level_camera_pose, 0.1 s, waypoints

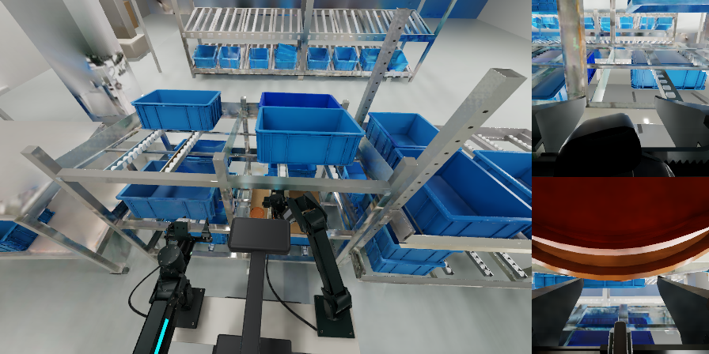R 72 913 624, 4 52 85, -100 -1 6, 83. L -267 692 371, 8 9 99, -100 1 8, 84. Camera 951, 0 76 65, 100 0 0
R518728406504552585400499506083 L433673343508509599400501508084

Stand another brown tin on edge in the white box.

R518728406505553585400500506084
